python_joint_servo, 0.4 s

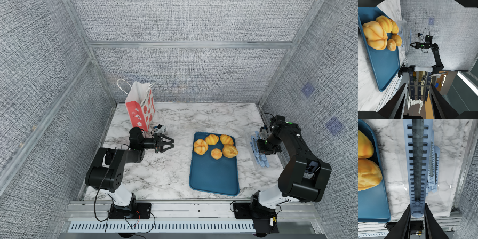R joints -18 88 68 -67 0 -13, 262 -392 112, 6 -3 -100, -10 -100 2, 24. L joints -8 94 32 60 84 -89, 273 100 189, -3 -100 0, 2 0 100, 46. Camera -133 60 876, 63 0 -77, 0 -100 0
right.servo_j([-0.312, 1.533, 1.195, -1.170, 0.005, -0.225])
right.gripper.move(0.024)
left.servo_j([-0.131, 1.642, 0.557, 1.044, 1.464, -1.552])
left.gripper.move(0.046)

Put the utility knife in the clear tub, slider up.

right.servo_j([-0.327, 1.526, 1.186, -1.235, -0.005, -0.214])
right.gripper.move(0.000)
left.servo_j([-0.131, 1.640, 0.557, 1.044, 1.464, -1.551])
